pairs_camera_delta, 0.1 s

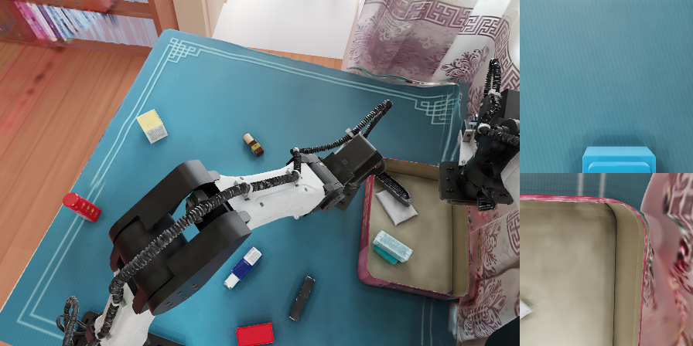R 372 40 638, 27 30 91, 95 6 -30, 21. L 156 17 739, 28 -3 96, 83 50 -23, 44. Camera 699, 0 -42 -91

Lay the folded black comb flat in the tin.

R: position x=-20 y=-8 z=-12 rotation rx=-3.8 ry=-6.6 rz=-5.7 grip=+15 | L: position x=-2 y=-18 z=-43 rotation rx=-0.5 ry=-0.1 rz=+0.1 grip=+1
